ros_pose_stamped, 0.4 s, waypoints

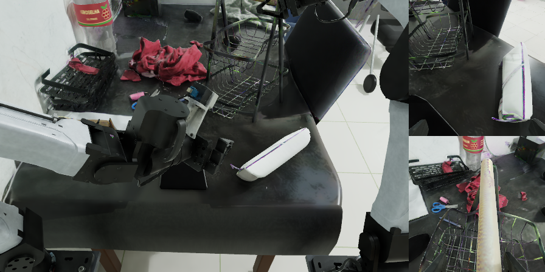R 514 -142 318, 46 77 -44, 86 -51 2, 55. L 229 -11 156, 71 -58 -40, -63 -78 -1, 95. Camera -184 -3 560, 71 1 -70, 2 -100 1
right_pose: {position: {x: 0.5140, y: -0.1420, z: 0.3184}, orientation: {x: -0.736, y: -0.425, z: -0.462, w: 0.254}}
right_gripper: {position: 0.0550}
left_pose: {position: {x: 0.2288, y: -0.0113, z: 0.1564}, orientation: {x: 0.788, y: -0.281, z: 0.516, w: 0.181}}
left_gripper: {position: 0.0946}

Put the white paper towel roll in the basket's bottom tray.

right_pose: {position: {x: 0.4893, y: -0.1592, z: 0.3322}, orientation: {x: -0.734, y: -0.429, z: -0.450, w: 0.273}}
right_gripper: {position: 0.0558}
left_pose: {position: {x: 0.2329, y: -0.0117, z: 0.1630}, orientation: {x: 0.779, y: -0.272, z: 0.535, w: 0.182}}
